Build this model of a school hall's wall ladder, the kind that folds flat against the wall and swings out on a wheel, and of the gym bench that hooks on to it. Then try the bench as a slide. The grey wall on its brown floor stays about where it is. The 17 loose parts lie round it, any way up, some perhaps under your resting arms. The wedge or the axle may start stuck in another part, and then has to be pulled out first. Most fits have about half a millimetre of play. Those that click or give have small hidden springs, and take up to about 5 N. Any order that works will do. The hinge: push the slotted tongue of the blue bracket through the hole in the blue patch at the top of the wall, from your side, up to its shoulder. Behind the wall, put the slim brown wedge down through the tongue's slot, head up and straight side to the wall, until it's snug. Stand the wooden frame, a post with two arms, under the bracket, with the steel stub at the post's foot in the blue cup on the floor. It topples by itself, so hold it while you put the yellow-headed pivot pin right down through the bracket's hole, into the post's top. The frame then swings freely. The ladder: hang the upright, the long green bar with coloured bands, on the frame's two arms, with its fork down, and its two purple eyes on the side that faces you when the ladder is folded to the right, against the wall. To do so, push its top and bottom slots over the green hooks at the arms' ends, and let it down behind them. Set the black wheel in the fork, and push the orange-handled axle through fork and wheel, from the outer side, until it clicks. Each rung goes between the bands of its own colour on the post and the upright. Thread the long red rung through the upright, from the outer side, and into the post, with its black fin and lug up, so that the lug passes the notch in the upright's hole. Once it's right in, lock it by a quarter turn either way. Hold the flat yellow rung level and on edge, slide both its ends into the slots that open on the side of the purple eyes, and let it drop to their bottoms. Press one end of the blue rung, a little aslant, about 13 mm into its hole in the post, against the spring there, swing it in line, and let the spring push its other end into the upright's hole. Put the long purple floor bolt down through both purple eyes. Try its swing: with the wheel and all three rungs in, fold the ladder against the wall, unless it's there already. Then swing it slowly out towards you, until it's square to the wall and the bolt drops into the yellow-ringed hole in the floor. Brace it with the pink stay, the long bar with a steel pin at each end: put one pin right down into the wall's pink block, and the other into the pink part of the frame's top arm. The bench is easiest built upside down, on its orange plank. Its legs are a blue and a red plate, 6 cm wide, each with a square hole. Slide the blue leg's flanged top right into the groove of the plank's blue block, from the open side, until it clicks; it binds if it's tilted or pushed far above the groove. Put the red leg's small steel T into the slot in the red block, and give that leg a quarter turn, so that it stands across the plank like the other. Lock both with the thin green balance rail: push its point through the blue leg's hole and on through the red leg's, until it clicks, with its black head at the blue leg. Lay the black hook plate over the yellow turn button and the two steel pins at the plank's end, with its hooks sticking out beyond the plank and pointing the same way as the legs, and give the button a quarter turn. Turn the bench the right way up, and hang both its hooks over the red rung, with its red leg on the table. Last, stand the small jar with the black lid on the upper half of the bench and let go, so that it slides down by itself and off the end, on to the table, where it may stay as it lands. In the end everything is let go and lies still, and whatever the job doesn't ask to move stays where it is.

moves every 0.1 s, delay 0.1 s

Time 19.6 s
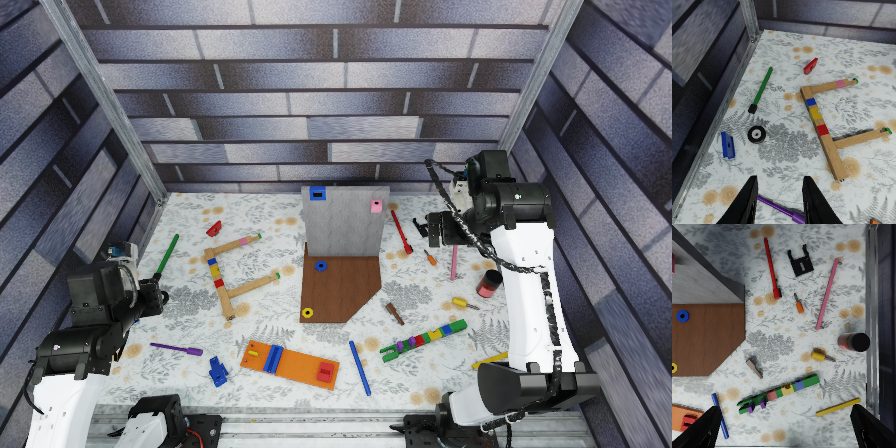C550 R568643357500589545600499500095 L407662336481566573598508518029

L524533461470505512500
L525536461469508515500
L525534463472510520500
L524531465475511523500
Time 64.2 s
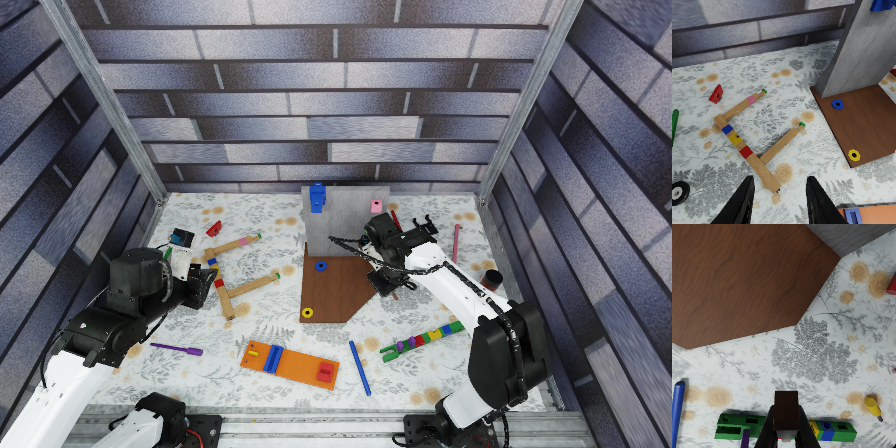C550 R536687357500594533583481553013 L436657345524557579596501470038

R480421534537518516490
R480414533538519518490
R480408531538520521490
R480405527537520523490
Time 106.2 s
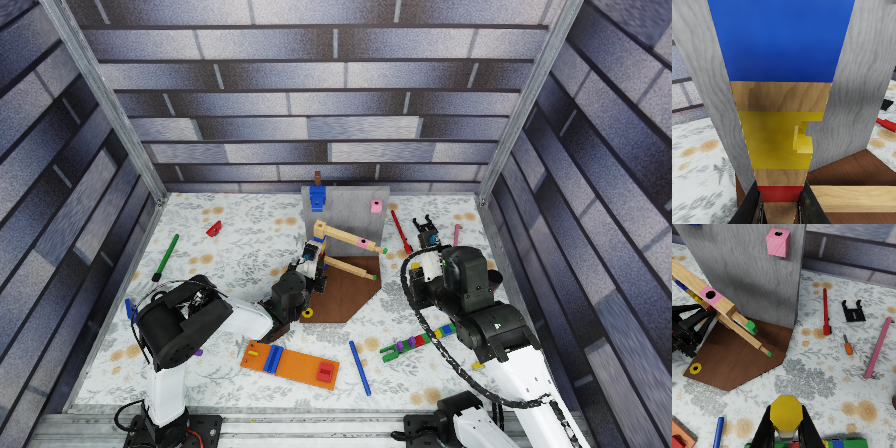C550 R548657345476560577595500531018 L494690380532512594594511467024

R499493503504500502490 L500491503505500494490
R499495502503500501490 L500491503505500494490
R499495502503500501490 L500491502505500495490
R499495502503500501490 L500491502504499495490
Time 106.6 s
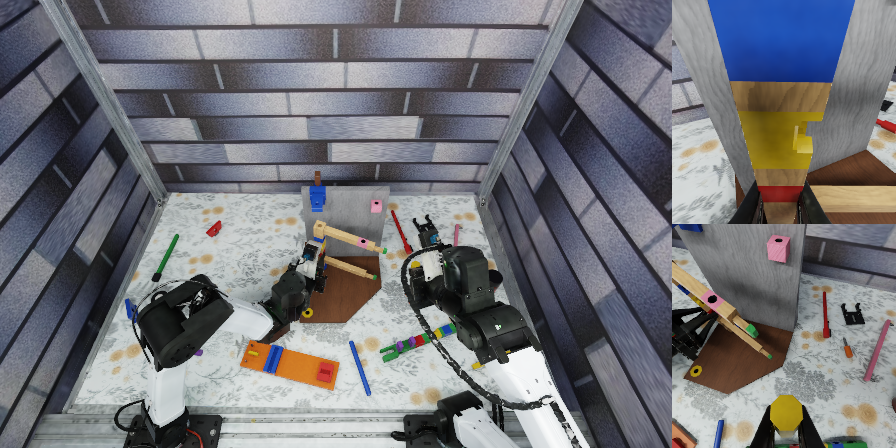C550 R548657345475559577595500531018 L494690380532512594594510467024

R499496502503500501490 L500491502504500495490
R499496502503500501490 L500491502504500495490
R499495502503500501490 L500491502504500495490
R500496502503500501490 L500491502504499495490
R500496502503500501490 L500491502504499495490
R499496502503500501490 L500491502504500495490
R498496502503500501490 L500491502504500495490
R499495502503500501490 L500491502504500495490
R500496502503500501490 L500492502504500496490
R500496502503500501490 L500492502504500496490
R499496502503500501490 L500493502504500496490
R498496501503500501490 L500493502504499496490
R499496501503500501490 L500493502504500496490
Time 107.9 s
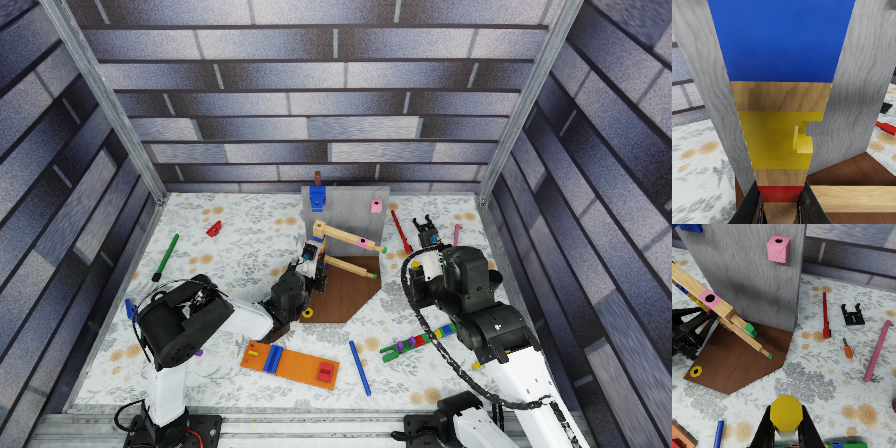C550 R548657345475558577595500531018 L494690380532511594594510467024

R500496502 L500492502503500496490
R500495502503500501490 L500491502504500496490
R499496502 L500491502504499496490
R499496502 L500491502504499496490
R499496502 L500491502504500496490
R500496502 L500491502504500495490
R499496502 L500491502504500496490
R499496501 L500491502504499496490
R498496501 L500492502503499496490
R499496502 L500492502503500496490
R499496502 L500492502503500496490
R499496502 L500492502504500496490
R499496502 L500492502504500496490
R500496502 L500492502503500496490
R500496502 L500492501503500496490
R499496501 L500492501503500496490
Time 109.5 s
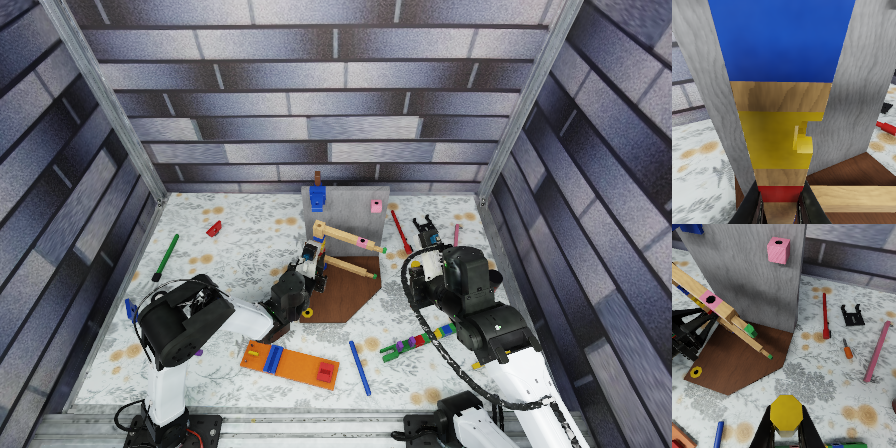C550 R548657345475558578595500531018 L494690381532511594594510467024

R499497501 L500492501503499496490
R499497501 L500492502503499496490
R500497501 L500492502503500496490
R500497501 L500492501503500496490
R500497501 L500492501503500496490
R499497501 L500492501503500496490
R499497501 L500492501503500496490
R499497501 L500492502503499496490
R499497501 L500492502504499496490
R499497501 L500492502504500496490
R500497501 L500492501503500496490
R500497501 L500492501503500496490
R500497501 L500492502503499496490
R499497501 L500492502503499496490
R499497501 L500492502503500496490
R500498501 L500492501503500496490
L500492501504500496490
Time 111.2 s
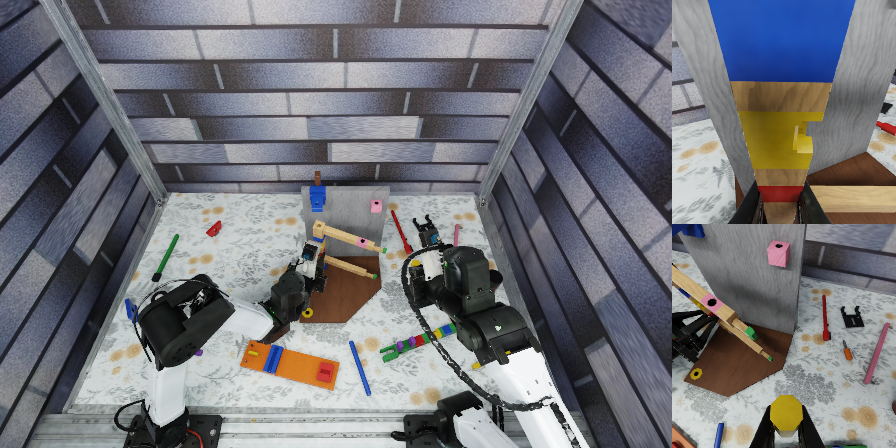C550 R548656346475557578595500531018 L494690380532511594594510467024

L500492502503500496490
R499498500 L500492502503499496490
R499498500 L500491502504500496490
L500491502504500496490
L500491502504500496490
L500491502503499496490
L500491502503499496490
L500492501503500496490
L501492501503500496490
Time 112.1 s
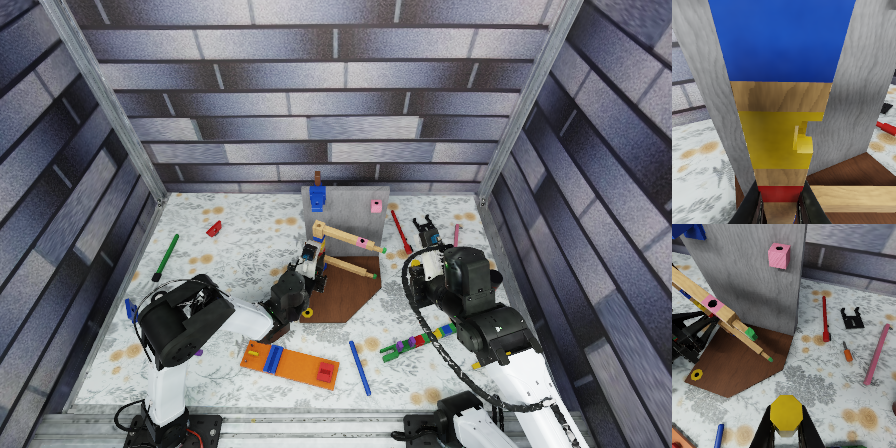C550 R548656346475556579595500531018 L494690381532511594594510467024

L501492501503500496490
L500493502503500497490
L500493501503499497490
L500493501503500497490
L500493501503500497490
L501493501503500496490
L500494501503500497490
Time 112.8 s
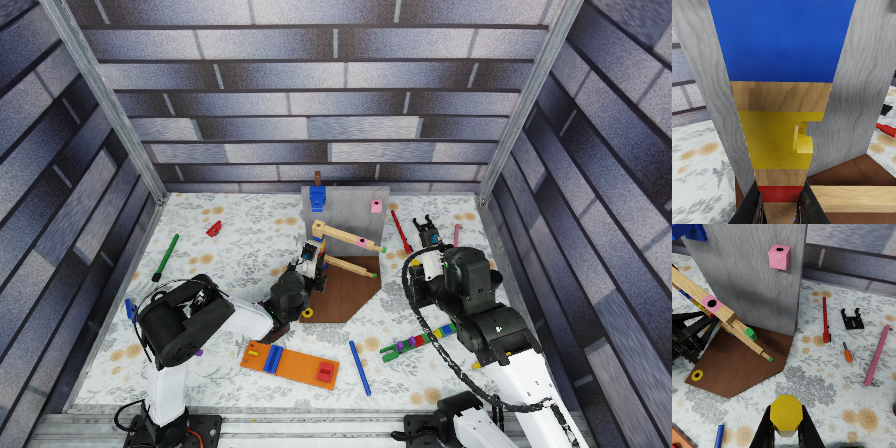C550 R548656346475556579595500531018 L494690381532510594594509467024

L500494501503499497490
L500494501502500497490
L500495501502500497490
L500495501502500497490
L500495501502500497490
L500495501502500497490
L500495501502500497490
L500497503501500497490
L500498505499500496490
L501499506498500496490
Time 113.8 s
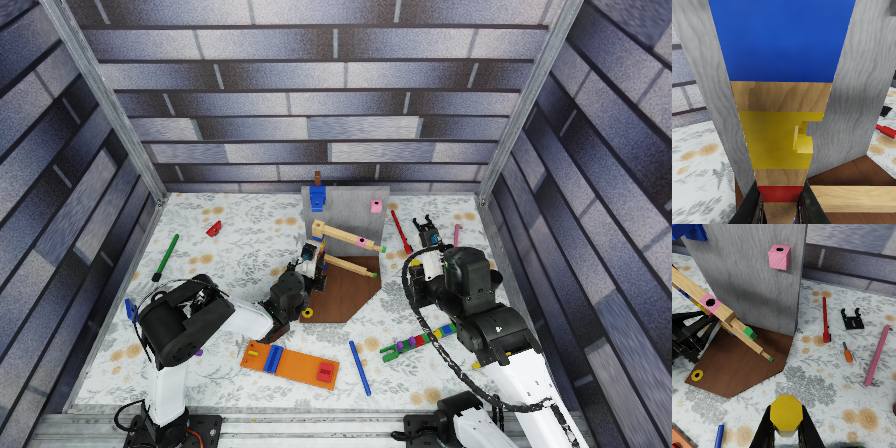C550 R548656346475556579595500531018 L494689381532509594594509467024

L501499507497500495490
L503497507497500495490
L503495508499500495490
L504495506499500496490
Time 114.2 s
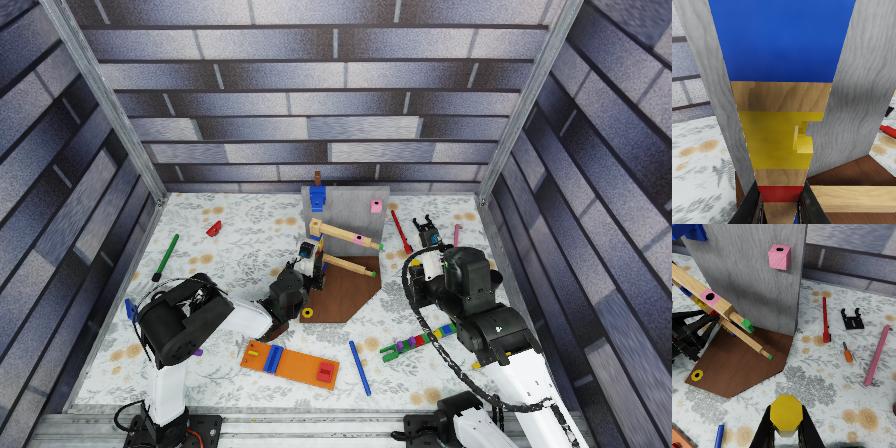C550 R548656346475556579595500531018 L493690382532511594594506467024

L504497505500500497490
L505498504
L504500504
L504500504
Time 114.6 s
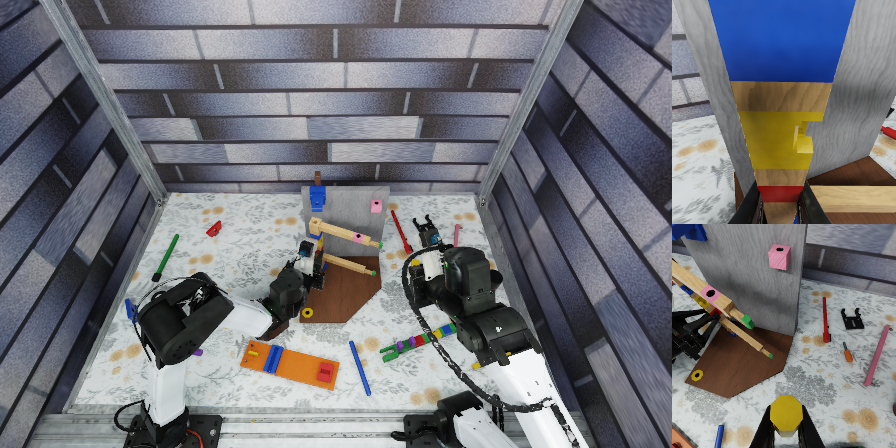C550 R548656346475556579595500531018 L493691382533512594594505467024

L503499503
L503498503
L502498503
L502498503
L502498503
L503497503
L503498503
L502497503
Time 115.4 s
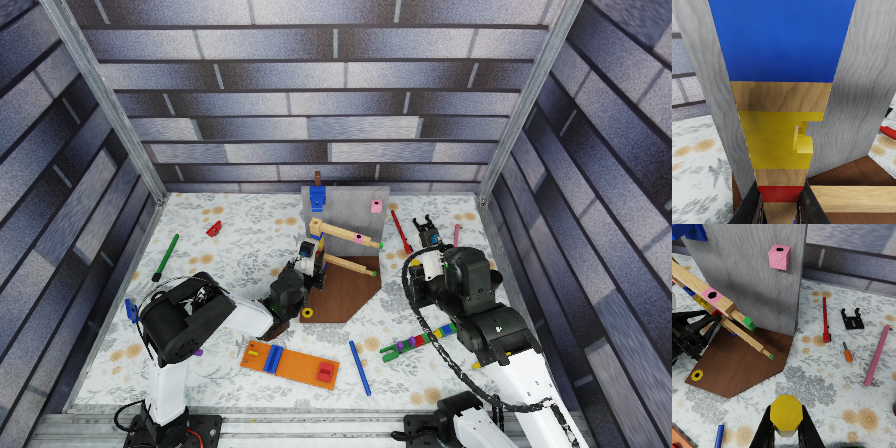C550 R548656346475556579595500531018 L494691383533511594594505466024

L502497503
L502497503
L502497503
L502497503
L502497503
L502497502
L502498502
L502497502
L502497502
L502501503498500499490
L502504505496500499490
L502505506495500499490
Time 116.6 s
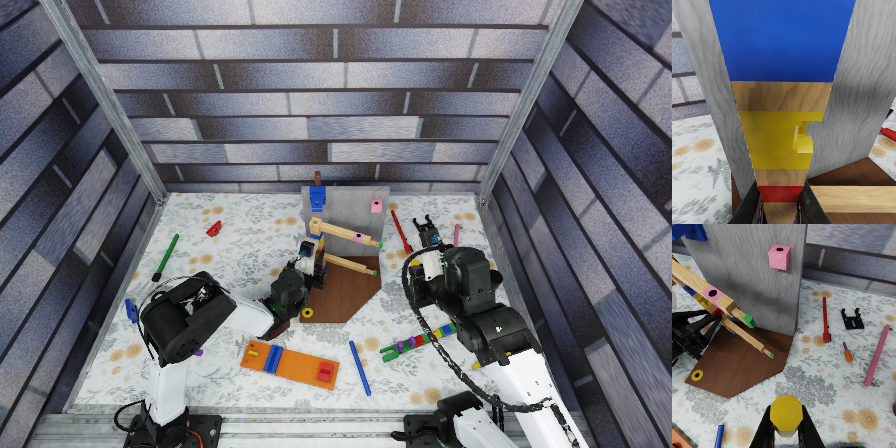C550 R548656346475556579595500531018 L494691383532512594594504467024

L501505506494500500490
L501505505494501500490
L501506505493501500490
L501506504492501500490
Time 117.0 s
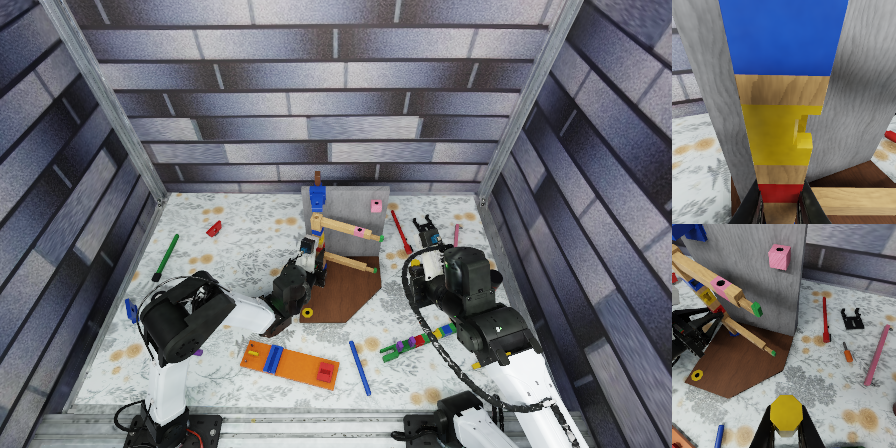C550 R548656346475556579595500531018 L494691385531513594595502468024

L501506504492502501490
L501506503492502501490
L501506503492502501490
L500505502492502501490
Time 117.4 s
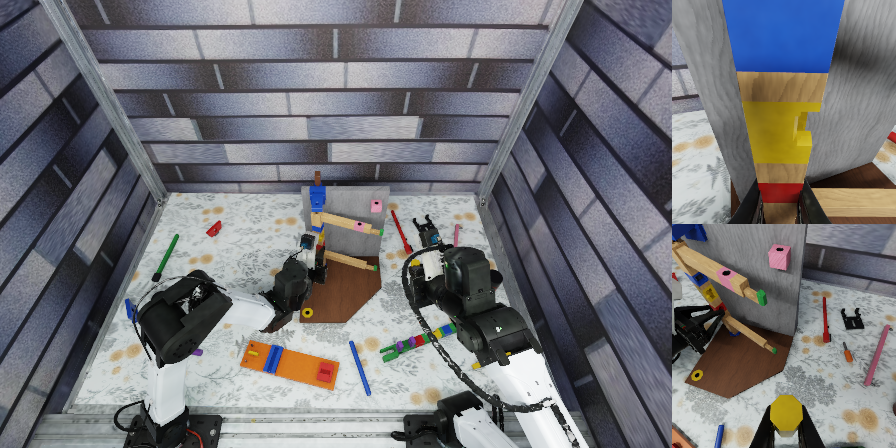C550 R548656346475556579595500531018 L494691386530517594595501469024

L500504502492503501490
L500503501494503501490
L500502500495502501490
L500501499496502501490
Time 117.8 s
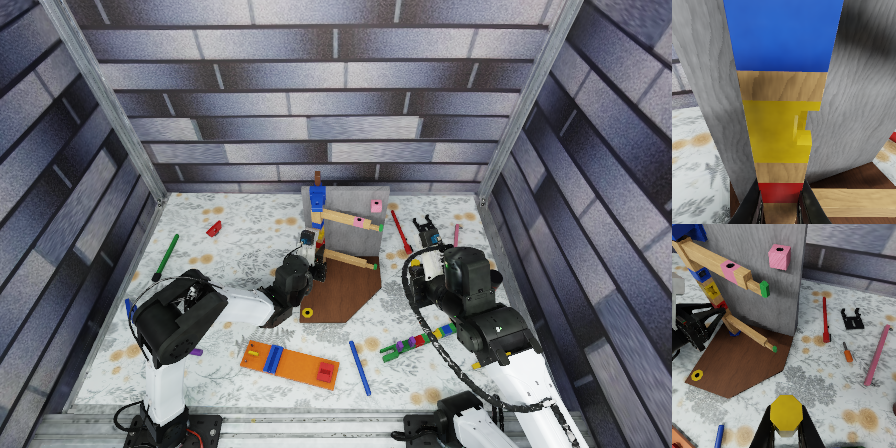C550 R548656346475556579595500531018 L494691387531520593595499469024

L500500500497502501490
L500500499497502501490
L500499499497502500490
L500499499497501500490
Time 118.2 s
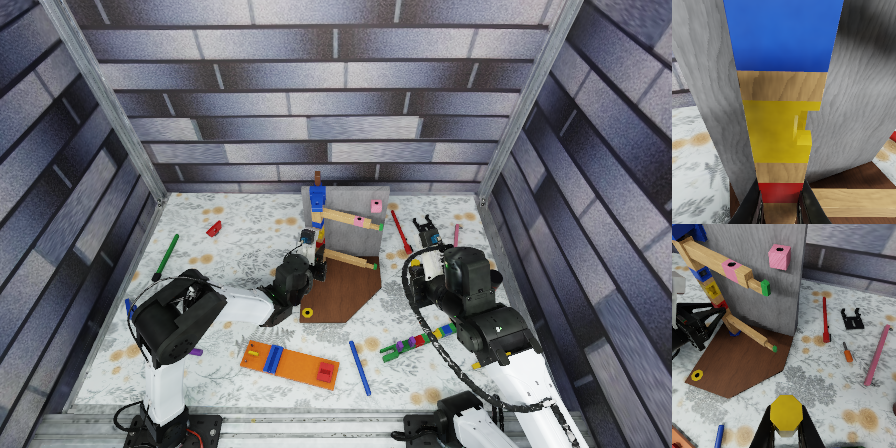C550 R548656346475556579595500531018 L494691388531521593595499468024

hold
hold
hold
hold
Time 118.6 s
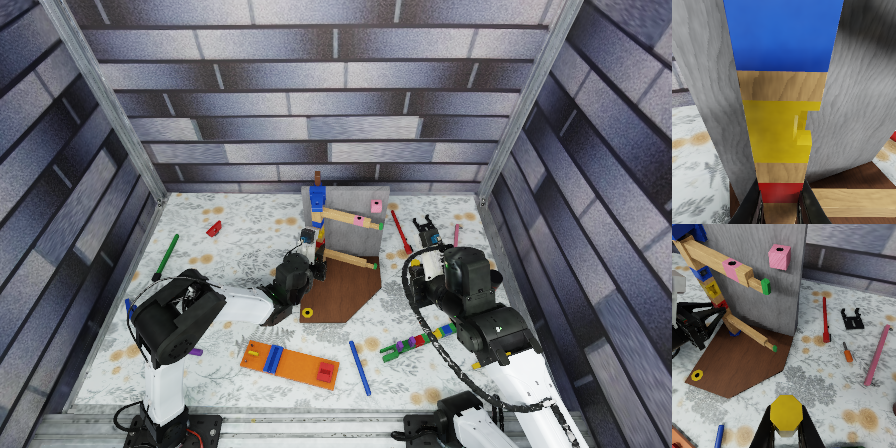C550 R548656346475556579595500531018 L494691388531522592595499468024

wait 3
L500497499501501499490
L501494500504500497490
L501495499505500497490
L501496499505500497490
L501498498505501498490
L501499498504501498490
L501499497504501499490
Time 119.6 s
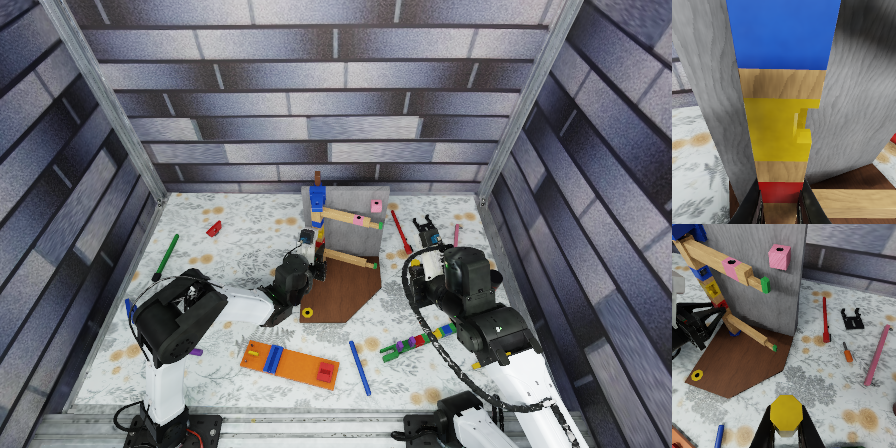C550 R548656346475556579595500531018 L494691388531520593595498469024

L501499498503501499490
L501499498
L502500498
L502499498
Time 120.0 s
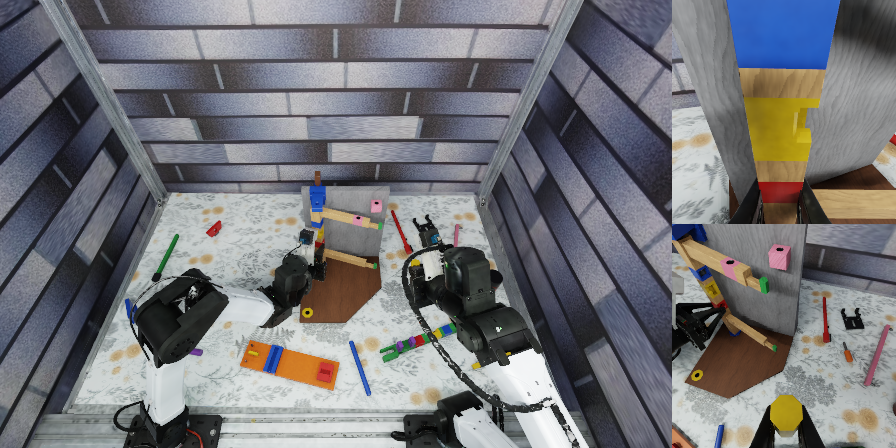C550 R548656346475556579595500531018 L494691388531519593595498469024

L501500498
L501500498
L502499498
L501500498
L501500498
L501502497502501501490
L501504497
L501506496501501502490
L501508496
L501510495500501503490
L501511495500502503490
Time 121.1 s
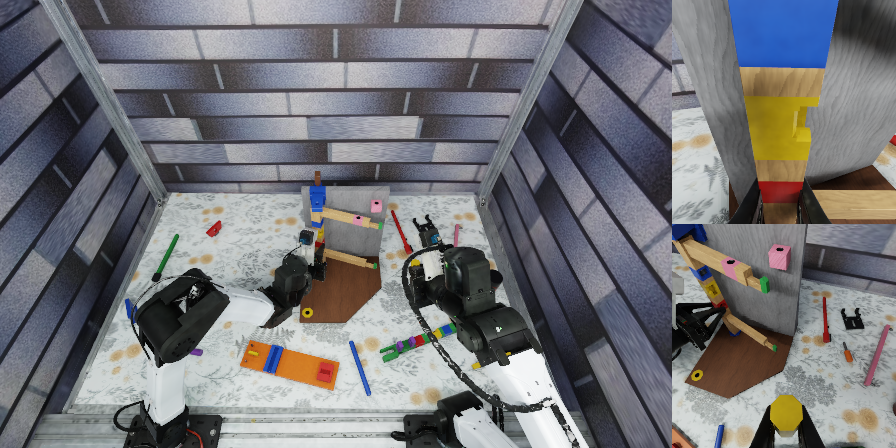C550 R548656346475556579595500531018 L494691388531518593595498469024

L501512495499502503490
L501511495499501503490
L501512495499501503490
L501511495499501503490
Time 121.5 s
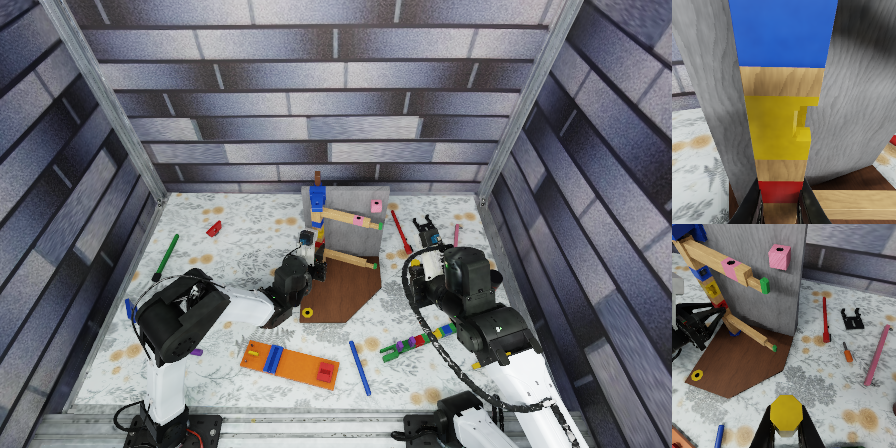C550 R548656346475556579595500531018 L494691388531518593595498468024

L500511495499501503490
L500512495499501504490
L501512495499501503490
L501512495499501503490
L501512495499501503490
L500511495499501503490
L500512494499501504490
L500513493499502505490
L500514492499502505490
L500515491500501506490
L500516490500501507490
L499517490499501507490
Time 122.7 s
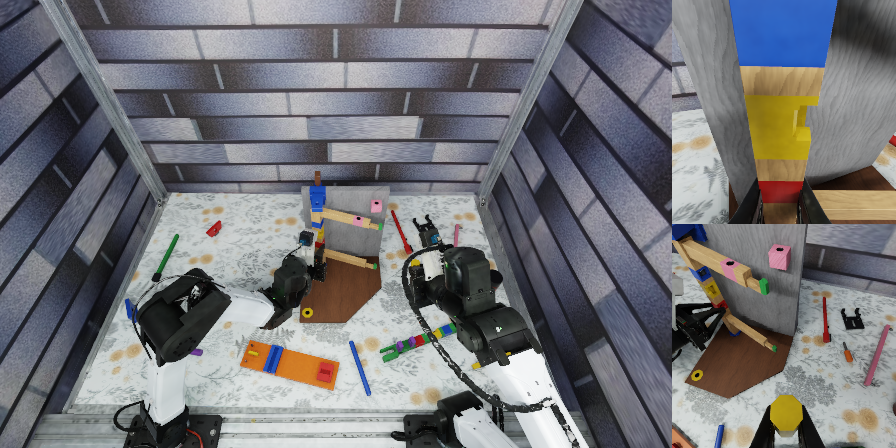C550 R548656346475556579595500531018 L494691387532517593595499468024

L498516491499501507490
L498515492498501506490
L498515492498501506490
L498515492498501506490
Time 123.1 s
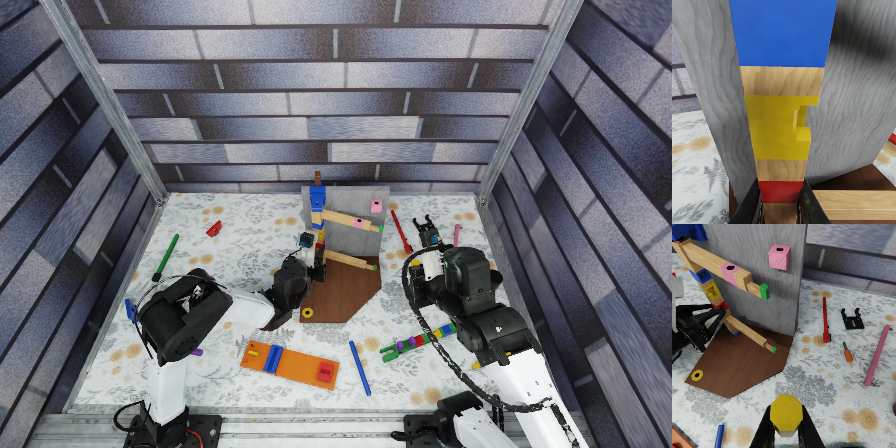C550 R548656346475556579595500531018 L494691387532516593595500468024

L498515492498501506490
L498515492498501506490
L498515492498501506490
L498515492498501506490
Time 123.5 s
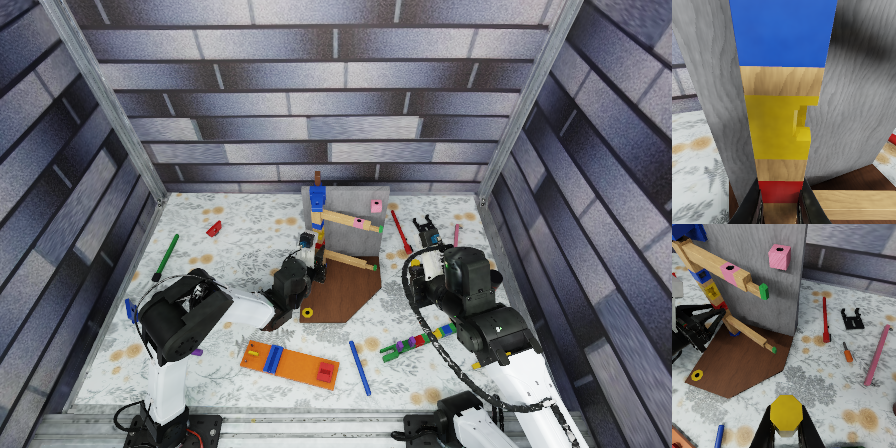C550 R548656346475556579595500531018 L494691387532516593595500468024

L498515492498501506490
L498515492498501507490
L498515492497501507490
L498515493497501507490
L498515493497501506490
L498515493497501507490
L498515492497501507490
L498515492497501507490
L498515492497501506490
L498515493497501507490
L498515493497501507490
L498515492497501507490
L498515493497500506490
L498515493497501506490
L498515493497500506490
L498515492497501506490
L498515493497501506490
L498515493497501506490
L498515493497501506490
R497496505499502500490 L498515493497501506490
R495491510499503500490 L498515492497501506490
R487480520499505500490 L498515493497500506490
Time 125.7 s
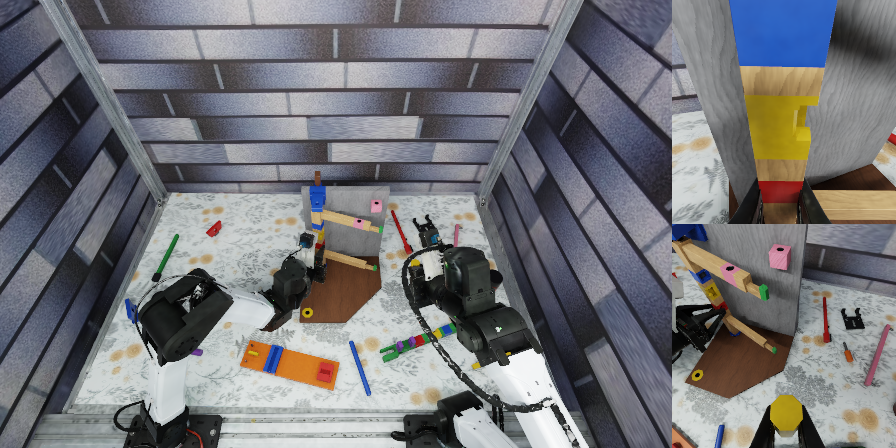C550 R547655346474556579595500531017 L494691387532515593595500467024

R483470528500506500490 L498515494497500506490
R474461537502508500490 L498515494497500506490
R470457542503511500490 L498515494497500506490
R462453546506513501490 L498515494497500506490
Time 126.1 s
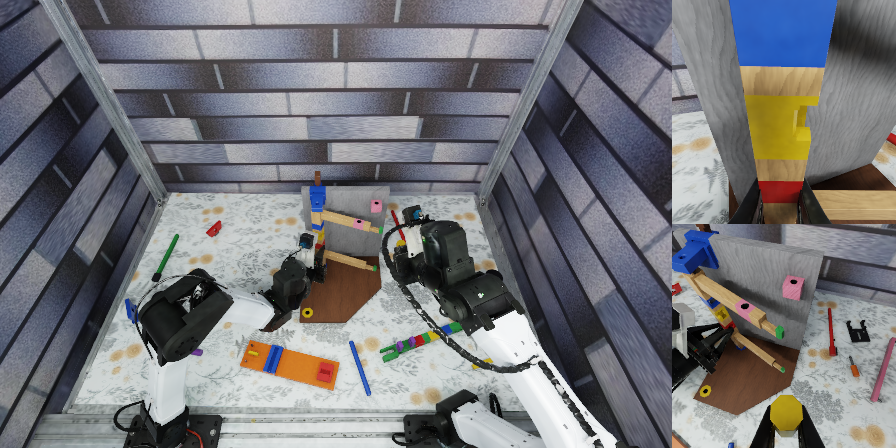C550 R536646357476557578595499530017 L494691387532515593595500467024

R459451549508514502490 L498515494497500506490
R456459549509516502490 L498515494497500506490
R454465548509517502490 L498515494497500506490
R455473543509518502490 L498515494497500506490
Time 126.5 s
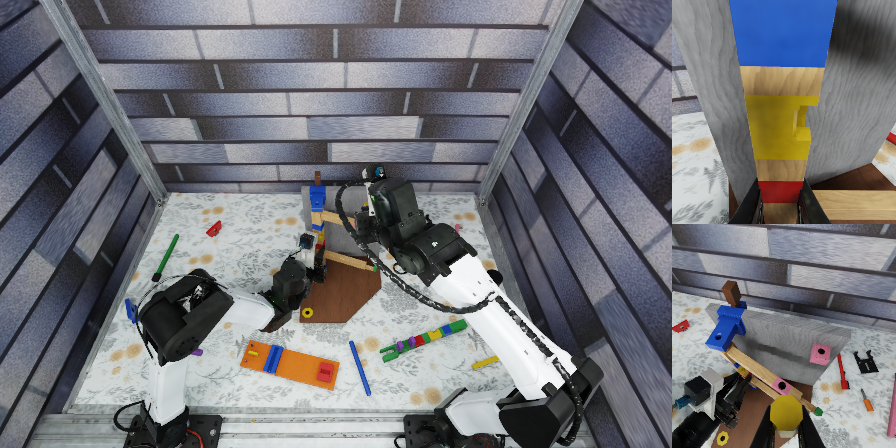C550 R518633373481551584597499523018 L494691387532515593594501467024

R458479539510518502490 L498515495496500506490
R465487531510518502490 L498515495496500506490
R469492526509517502490 L498515495496500506490
R475495521509515503490 L498515495496500506490
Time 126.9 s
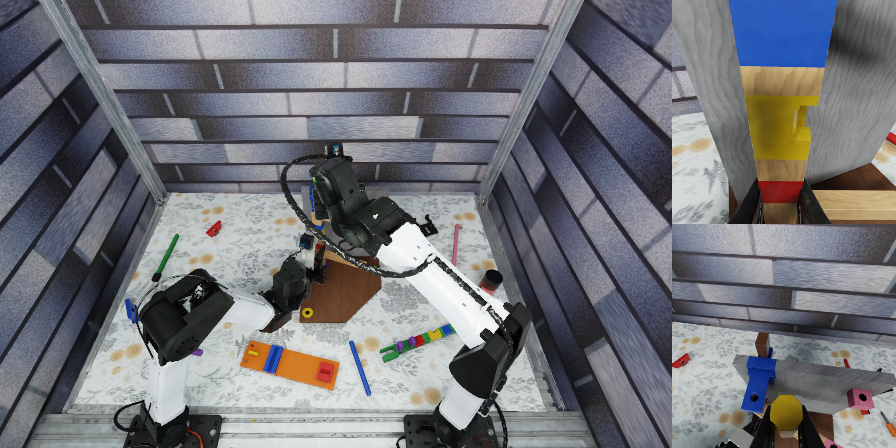C550 R502630383491544589599498511018 L494691387532515593594501467024

R479497518508513503490 L498515495496500506490
R489500512506510503490 L498515495496500506490
R494499509505508502490 L498514495496500505490
R499498505504506502490 L497514495496500505490
